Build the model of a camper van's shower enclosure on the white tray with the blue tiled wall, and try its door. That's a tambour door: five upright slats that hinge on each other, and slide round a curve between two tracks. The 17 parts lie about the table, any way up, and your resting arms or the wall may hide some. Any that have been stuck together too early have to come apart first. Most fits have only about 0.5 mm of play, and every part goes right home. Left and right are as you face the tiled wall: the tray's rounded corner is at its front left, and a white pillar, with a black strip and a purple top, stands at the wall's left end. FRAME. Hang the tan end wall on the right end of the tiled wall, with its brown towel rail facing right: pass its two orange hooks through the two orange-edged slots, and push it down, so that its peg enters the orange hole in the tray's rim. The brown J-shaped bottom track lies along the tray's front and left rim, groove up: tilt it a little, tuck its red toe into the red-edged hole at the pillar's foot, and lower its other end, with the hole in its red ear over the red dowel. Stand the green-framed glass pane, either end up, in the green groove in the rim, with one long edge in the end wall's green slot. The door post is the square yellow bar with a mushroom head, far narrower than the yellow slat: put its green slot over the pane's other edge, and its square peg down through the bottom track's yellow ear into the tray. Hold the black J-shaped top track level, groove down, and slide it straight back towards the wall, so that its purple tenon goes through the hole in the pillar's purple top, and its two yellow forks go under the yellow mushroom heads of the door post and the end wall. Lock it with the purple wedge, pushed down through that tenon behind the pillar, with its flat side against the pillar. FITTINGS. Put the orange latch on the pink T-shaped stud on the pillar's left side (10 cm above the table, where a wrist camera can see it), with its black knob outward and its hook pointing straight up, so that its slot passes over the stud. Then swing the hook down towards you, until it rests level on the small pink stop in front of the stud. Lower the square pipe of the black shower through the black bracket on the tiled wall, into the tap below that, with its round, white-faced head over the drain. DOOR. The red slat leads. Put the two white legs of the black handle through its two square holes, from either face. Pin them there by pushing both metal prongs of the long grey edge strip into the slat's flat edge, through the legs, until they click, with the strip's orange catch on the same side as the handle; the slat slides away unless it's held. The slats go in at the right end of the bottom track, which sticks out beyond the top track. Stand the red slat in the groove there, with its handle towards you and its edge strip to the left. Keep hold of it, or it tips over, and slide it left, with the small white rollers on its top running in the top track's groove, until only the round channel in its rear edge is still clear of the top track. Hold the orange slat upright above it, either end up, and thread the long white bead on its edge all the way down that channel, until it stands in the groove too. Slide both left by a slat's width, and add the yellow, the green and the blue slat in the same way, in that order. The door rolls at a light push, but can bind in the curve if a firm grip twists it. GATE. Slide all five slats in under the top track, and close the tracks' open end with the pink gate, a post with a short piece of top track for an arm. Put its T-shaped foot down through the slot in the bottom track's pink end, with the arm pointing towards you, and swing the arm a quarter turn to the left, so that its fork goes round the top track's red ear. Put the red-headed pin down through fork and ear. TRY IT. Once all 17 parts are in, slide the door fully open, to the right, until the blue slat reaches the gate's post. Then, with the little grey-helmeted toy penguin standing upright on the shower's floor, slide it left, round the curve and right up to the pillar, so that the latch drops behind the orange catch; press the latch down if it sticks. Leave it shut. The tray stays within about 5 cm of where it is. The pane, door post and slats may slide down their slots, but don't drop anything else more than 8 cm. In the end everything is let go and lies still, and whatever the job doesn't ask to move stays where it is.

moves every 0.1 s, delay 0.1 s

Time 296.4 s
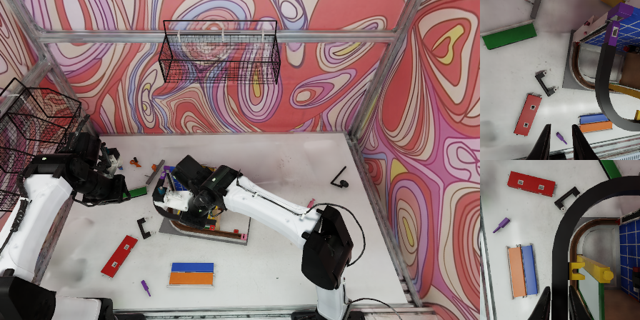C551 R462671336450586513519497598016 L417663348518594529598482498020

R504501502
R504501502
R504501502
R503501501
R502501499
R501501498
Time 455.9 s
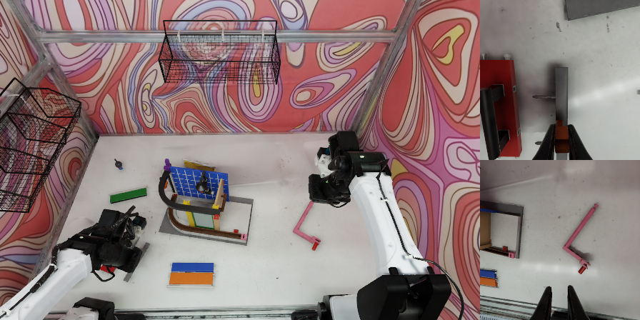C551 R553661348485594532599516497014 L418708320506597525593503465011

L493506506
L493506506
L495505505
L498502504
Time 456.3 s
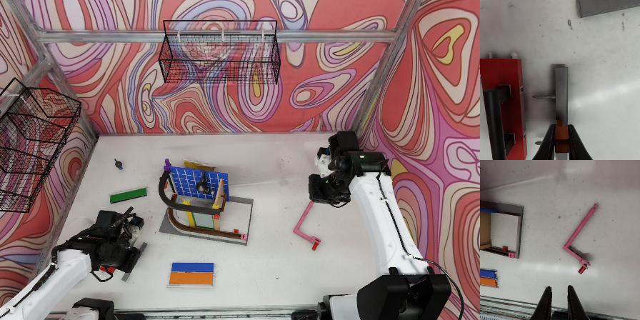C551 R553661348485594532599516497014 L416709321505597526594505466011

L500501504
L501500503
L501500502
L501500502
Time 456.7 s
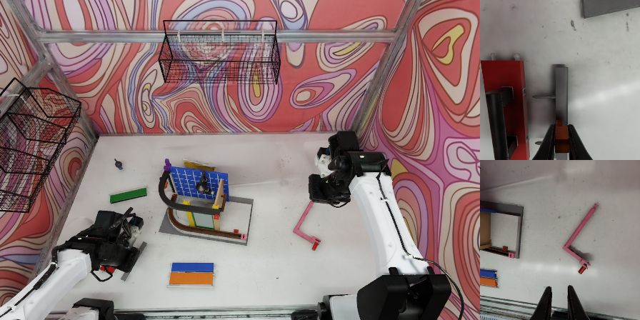C551 R553661348485594532599516497014 L415709322505596526594505465011

L501500502
hold
hold
hold
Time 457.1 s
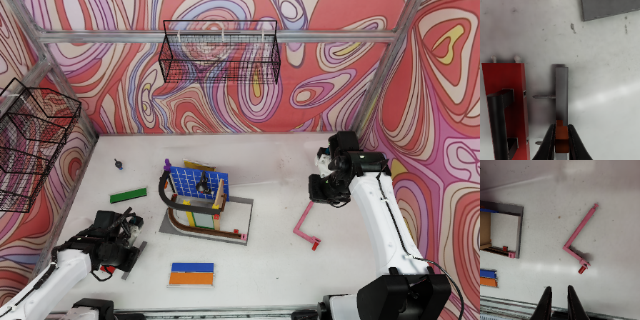C551 R553661348485594532599516497014 L416709322506596527593504465011

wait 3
L499501501
L497501502501500501490
L496501503
L496500504
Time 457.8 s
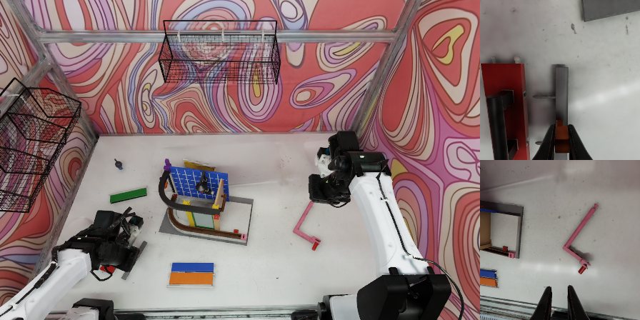C551 R553661348485594532599516497014 L415710322506596527594504465011

L495500504
L496500503
L497500502
L497500502
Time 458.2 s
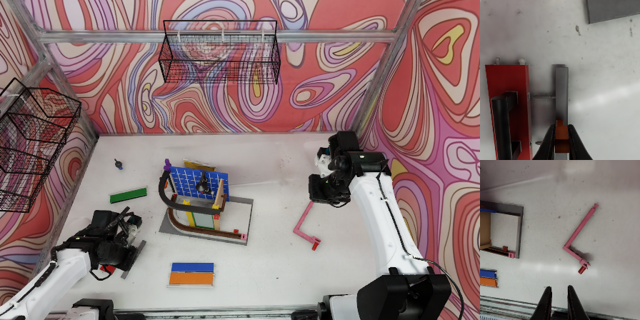C551 R553661348485594532599516497014 L415710323507596528594503465011

L497500502
L497500502
L497500502
L497500502
L497500502
L497499502
L498499502
L498499502
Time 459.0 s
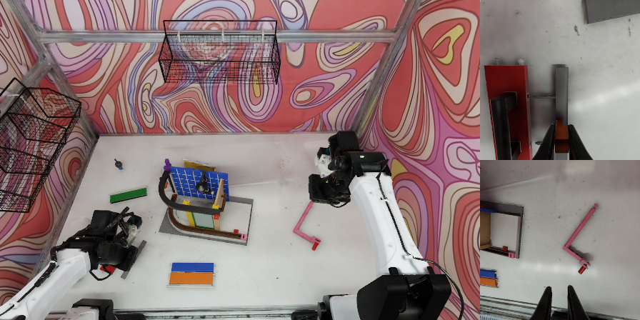C551 R553661348485594532599516497014 L415710323507596528593503464011

L498499502
L498499502
L498499502
L497499502
L496499502
L495499501
L495499501
L495499501
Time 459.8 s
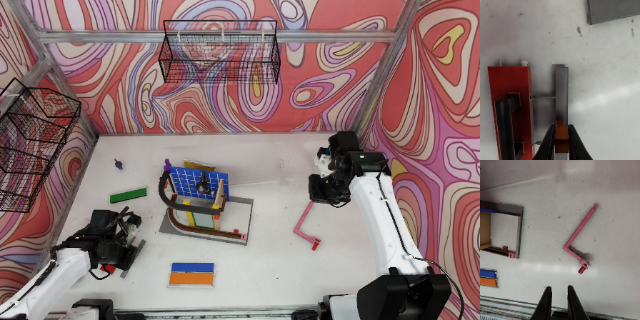C551 R553661348485594532599516497014 L413710324506596528593504465011

L496499501
L495499501
L495499501
L495499501
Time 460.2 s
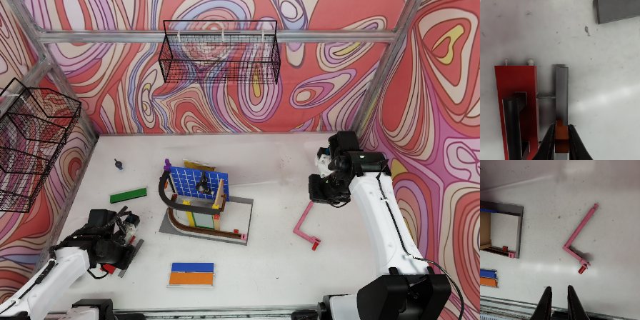C551 R553661348485594532599516497014 L412710324505596528594505465011

L496499501
L498500501
hold
L502499499
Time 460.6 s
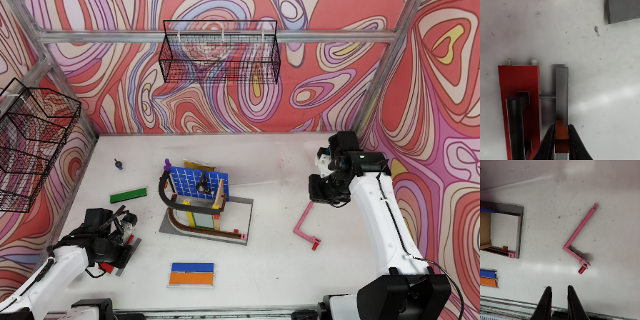C551 R553661348485594532599516497014 L410710325504596528593506465011

L502499498
L502499498
L502499498
L502500498
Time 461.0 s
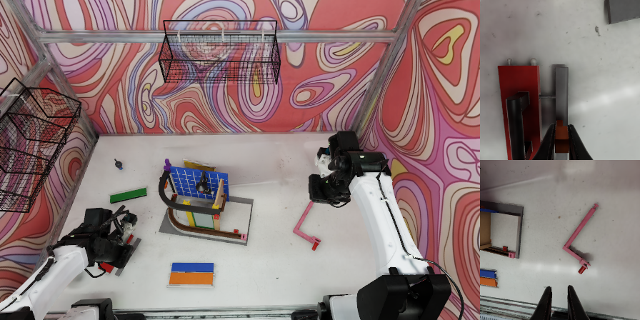C551 R553661348485594532599516497014 L410710325504596528593506464011

L502500498
L502500498
L502500498
L502500498
L502500498
L502500498
L502500498500501499515
L502500499500501499515
L501500499500500500513
hold
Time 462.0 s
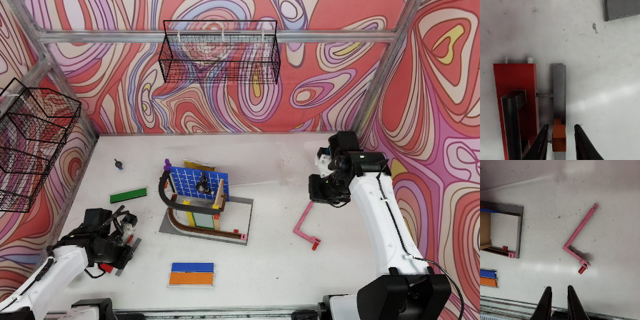C551 R553661348485594532599516497014 L410710324506596527593504464025

L500499502
L500499502
L500494502
L500490502501501501500
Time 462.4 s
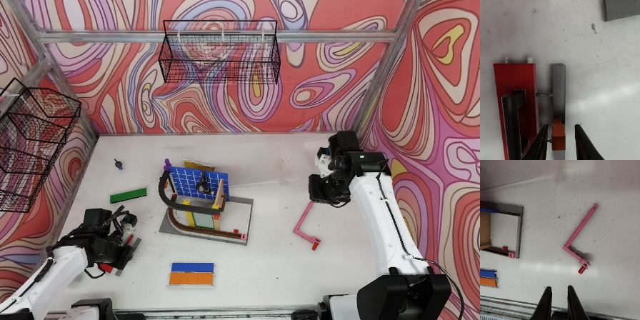C551 R553661348485594532599516497014 L410710324506596528593505464025

L500483501500500501505
L499477502501500501505
L495481504496500502519
L490489503490499502516
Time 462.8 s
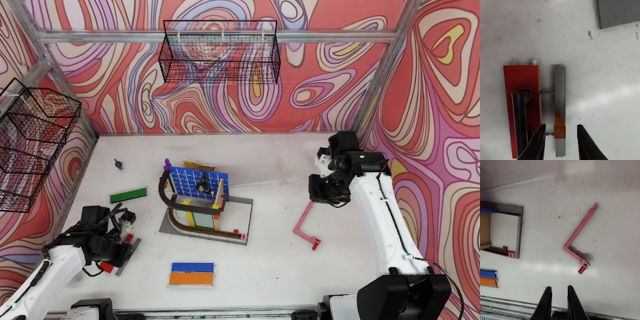C551 R553661348485594532599516497014 L410704325506595529593505464037

L487497503485499503529
L484501502485499504521
L485502500486500505511
L489499499491501504500
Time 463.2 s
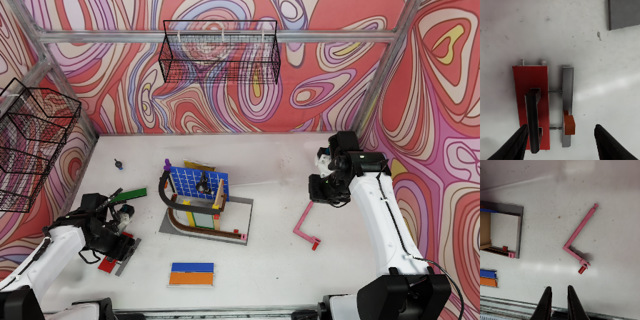C551 R553661348485594532599516497014 L407704327504599514594501465066

L490498500492501504520
L489500500491501504520
L488500501489500504511
L487500502489500504500
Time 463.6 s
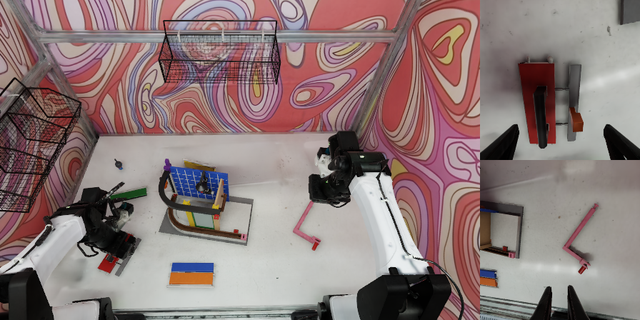C551 R553661348485594532599516497014 L405704328503600508594500465085

L490500499491500503500
L492500497494501503500
L495500495496501502500
L496500496497501502500
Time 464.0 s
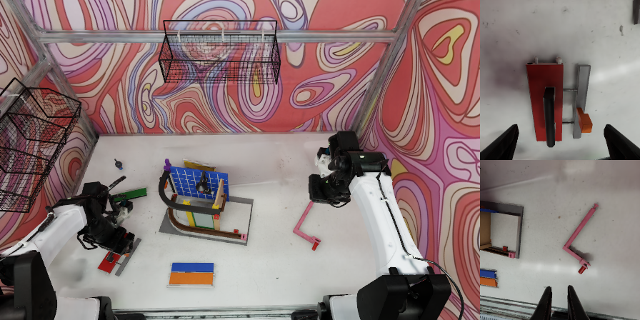C551 R553661348485594532599516497014 L404704329501600502594499465086

L496500497497501502500
L496500498498500502500
L496500499
L497500499
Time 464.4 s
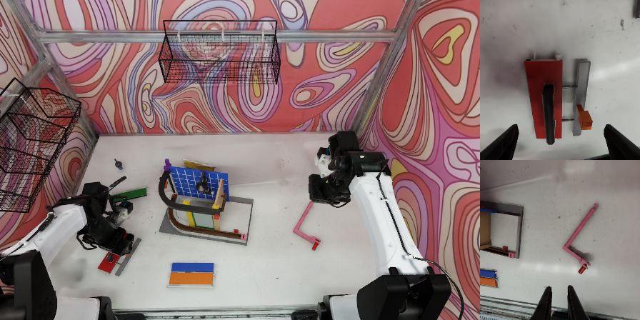C551 R553661348485594532599516497014 L403704329500600501593500464086

hold
hold
hold
hold
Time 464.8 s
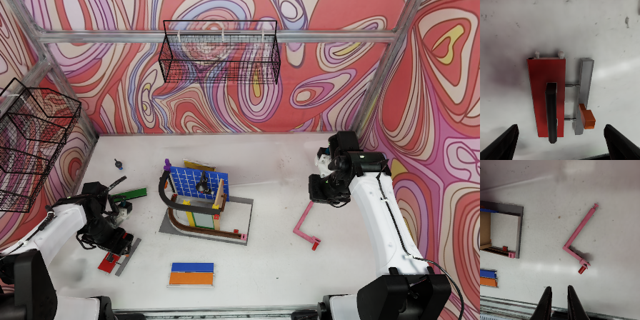C551 R553661348485594532599516497014 L403704329500600500593500464086

L501508501
L502516501500501500500
L502516500
L502519498
L502519498
L502519499
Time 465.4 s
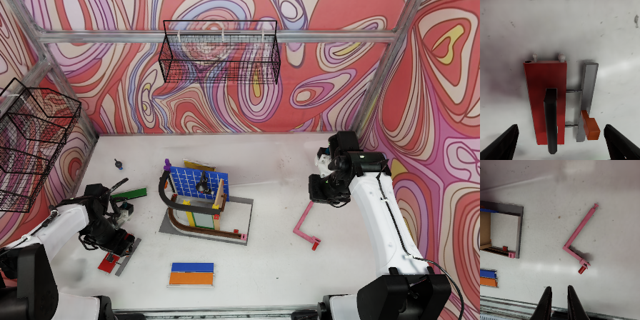C551 R553661348485594532599516497014 L403708329500600500593500464086

L502518499
L502515500
L502514499
L502513498
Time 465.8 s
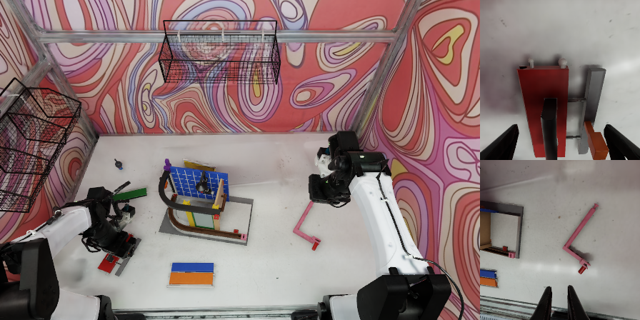C551 R553661348485594532599516497014 L403712329500600500593500464086

L502513497
L502513497
L502511497
L502508497
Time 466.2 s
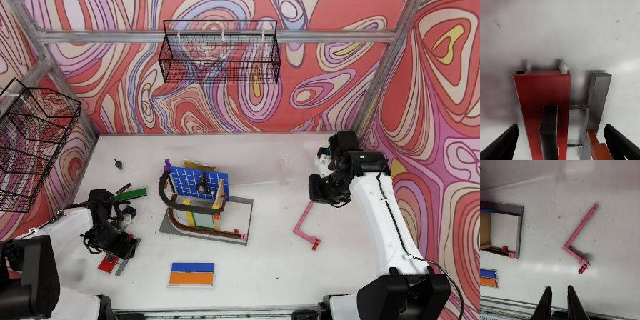C551 R553661348485594532599516497014 L403714329500600500593500464086

L502506497
L502506496
L502506496
L502506495
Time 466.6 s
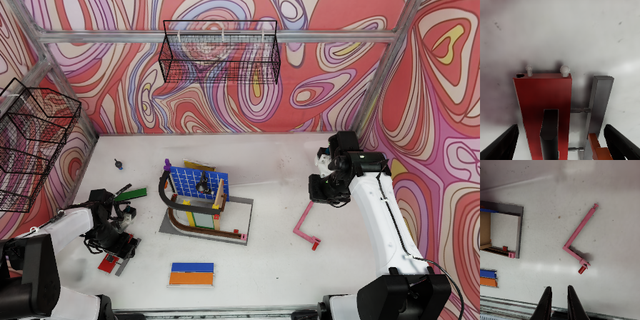C551 R553661348485594532599516497014 L403714329500600501593501464086

L502505495
L502503497
hold
hold
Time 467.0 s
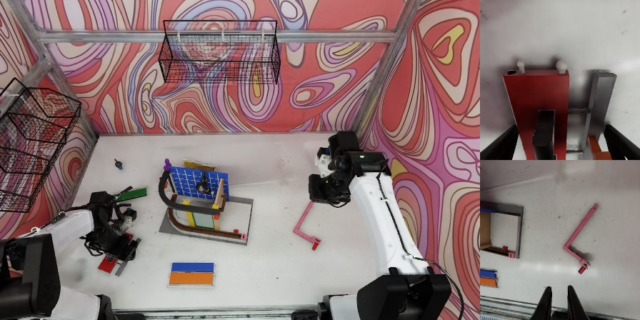C551 R553661348485594532599516497014 L403715328500600500593500464086

hold
L500500501500500500460
L500500501500500500460
L501500500500500500460
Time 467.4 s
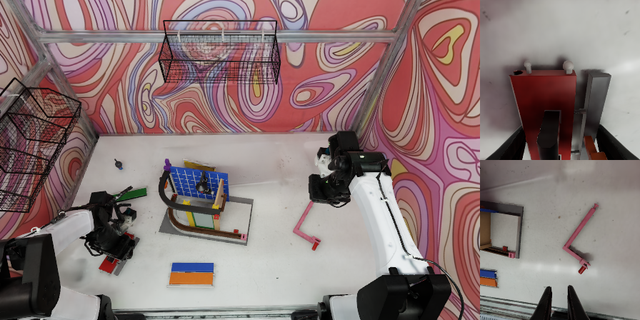C551 R553661348485594532599516497014 L403715328499600500593501464056

L501500500500500500460
L501500499499500500460
L501500500500500500460
hold
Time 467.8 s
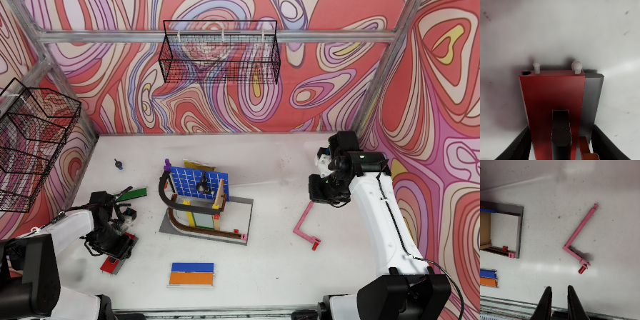C551 R553661348485594532599516497014 L403715328499600500593501464056

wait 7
L501493499
L501486499
L501473499
L500461501
L499464504
L500476503
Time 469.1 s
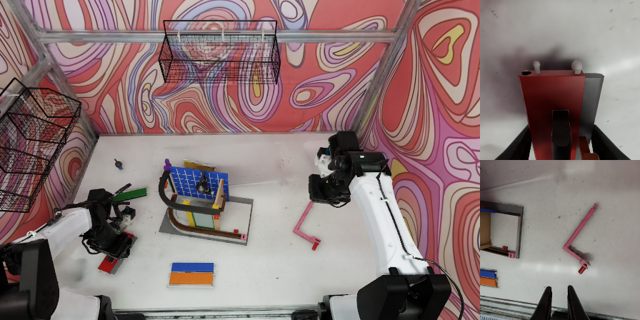C551 R553661348485594532599516497014 L403708329499600501593501464056

L500488497
L500492497
L500492500
L500492502
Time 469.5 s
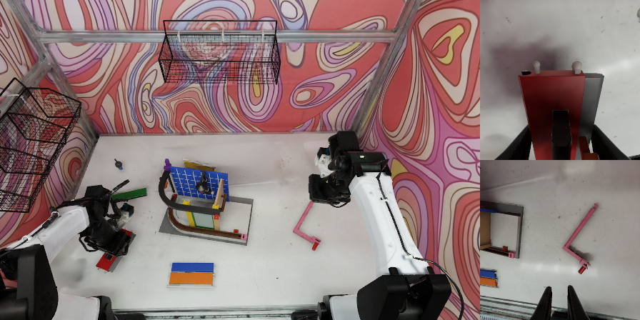C551 R553661348485594532599516497014 L403707328499600499593500464056

L499492503
L499493504
L500496503
hold
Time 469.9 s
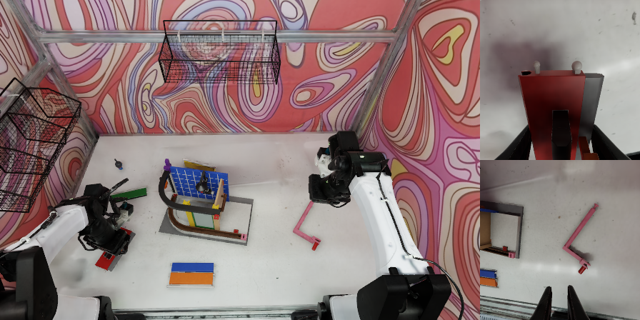C551 R553661348485594532599516497014 L403705328499600500593501464056

hold
hold
R485498501501501502500 L503495503502495499490
R470496502503502503500 L507491506505491499490
R471496502503503503500 L507491506505492499490
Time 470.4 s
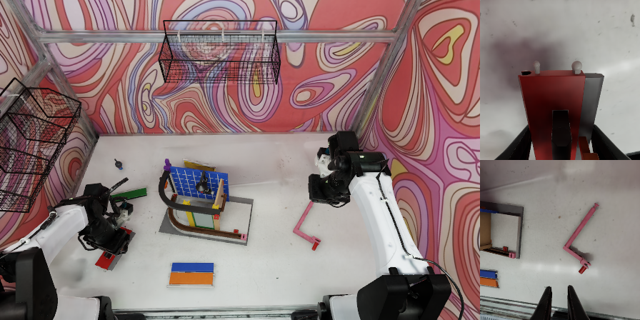C551 R548661347484593532598518498014 L404704329499600502594502467056

R468494503505505504500 L508489507507490498490
R467493503506508505500 L509489508508488497490
R461492503507509506500 L511488509509486497490
R457491503508509507504 L514487511510485495490
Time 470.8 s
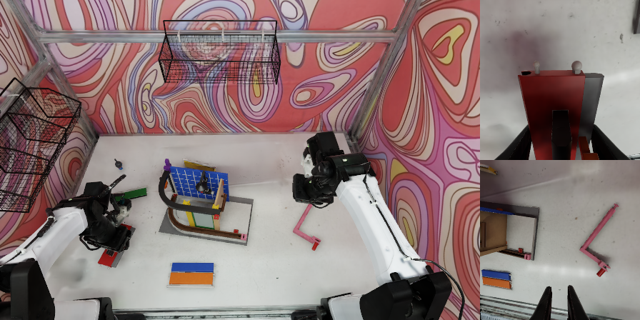C551 R538660347481592534597522496014 L405701330498600509597504475056

R458491504508511508500 L514488511510484494490
R460490505508512509500 L513489512510484494490
R459489505509513511500 L514488513511484493490
R459488505509513512500 L514488514511485492490
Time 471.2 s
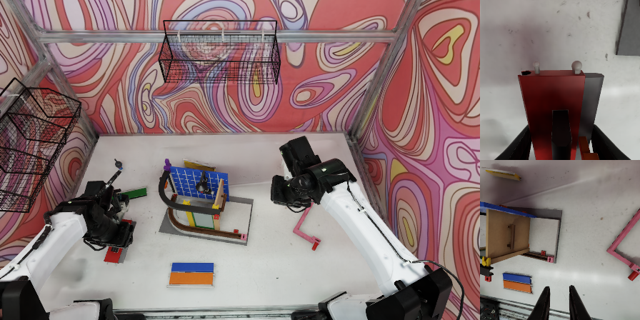C551 R522659345475588541595531491017 L409696332500598518600502490056

R459487505509513513500 L514488514511485492490
R458485505509514515500 L514488514511485491490
R457485505509514516500 L514487515512485491490
R460485504509514516500 L513488514512485491490
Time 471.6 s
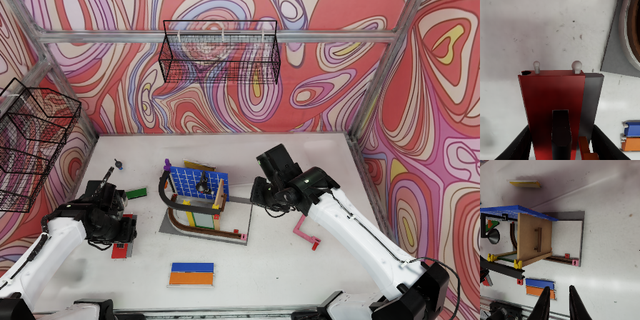C551 R508657343469582547589542485017 L413692334503596528600496504056

R459483504508514517505 L514487515512485489490
R459482504508515519505 L515487514512485488490
R464484504507513517500 L514490513510486489490
R463486503506514518500 L515489513510486488490
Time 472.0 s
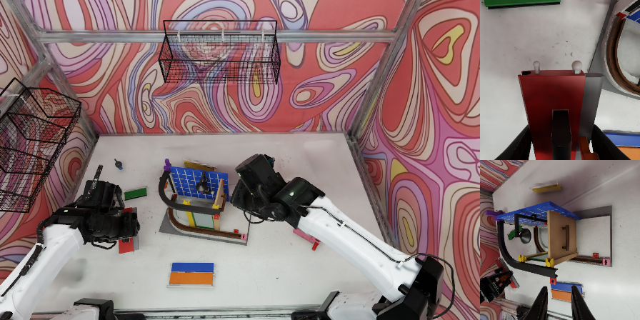C551 R497654341462576553581555480021 L416687336506592538598488515056

R461486503505514520500 L515488513511485487490
R467488504505512517500 L513491512510488488490
R465488503504513518500 L514488513511487486490
R463486501504514520500 L516486514511486485490
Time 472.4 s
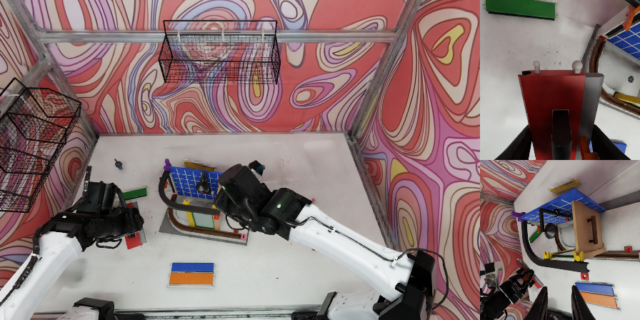C551 R488652339456568558570567474021 L419683337509588546594477525056

R471488501504511517500 L513490513509489488490
R470488501503511519500 L514487513510488486490
R469487501502512521500 L514485514511487484490
R462486499501513524500 L517481514512486481490
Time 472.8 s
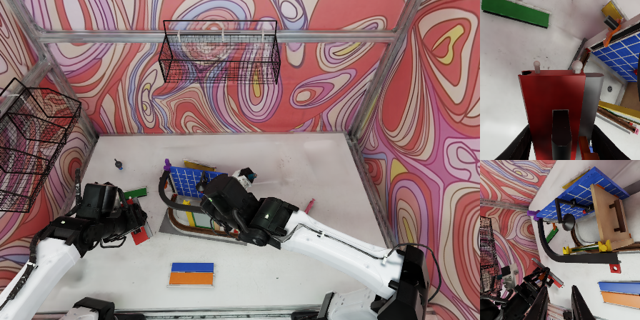C551 R477650336449559563553579469021 L423679338514582555586462534056

R457487495500513526500 L519478515513485479490
R459488499500514527500 L519477516513485478490
R460488502499514528500 L519478516512485477490
R459492510499514527500 L517478517511486477490
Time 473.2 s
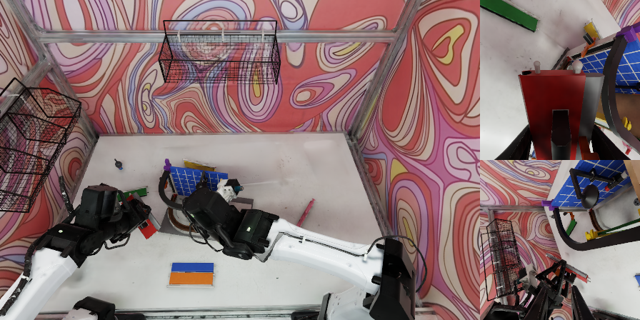C551 R466650333444551566535586463021 L428674339520575563574446540056

R457495516499514526500 L516477518511487477490
R466495515500511521500 L512481516510489482490
R479488511501508516500 L513481516510490481490
R490477506503505513500 L513479516510489479490
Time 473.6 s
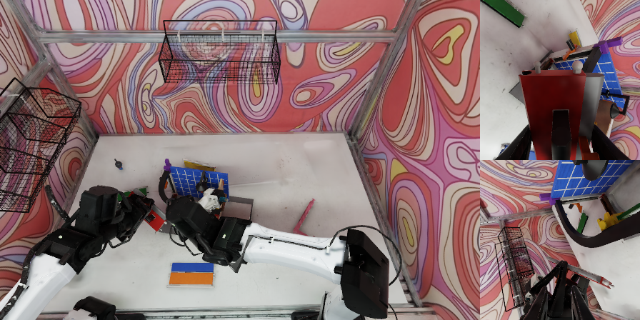C551 R456656337444545569517589457021 L432669341527566570557430544056

R494474504504504511500 L514477517511488476490
R496478503504503508500 L516474518511488475490
R496481502503502506500 L516474519511488474490
R497483502503502505500 L516474520511488474490
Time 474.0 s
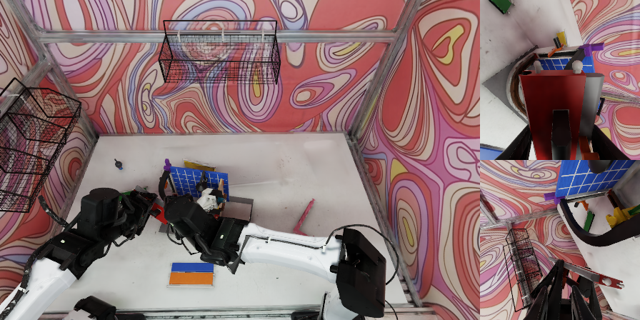C551 R455653337443542571513590457021 L437666343532557576539420545056

R497485501503502505500 L510480518510491480490
R498491500502501503500 L509480517509492481490
R500496500 L508481516509492482490
L510481515508493482490
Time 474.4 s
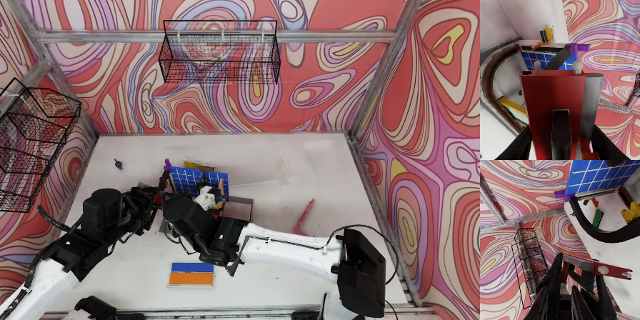C551 R454650337442538572509591460021 L440662345535548581519412544056

L508485513507494486490
L506486513507495487490
L506487513507495488490
L507488513507495487490
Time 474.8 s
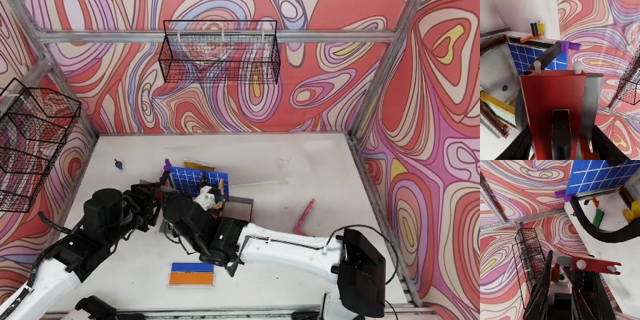C551 R454650337442538573509591460021 L442660347537543583507410543056

L508487512507495486490
L506487511507496488490
L504488510507497491490
L502490509506497494490
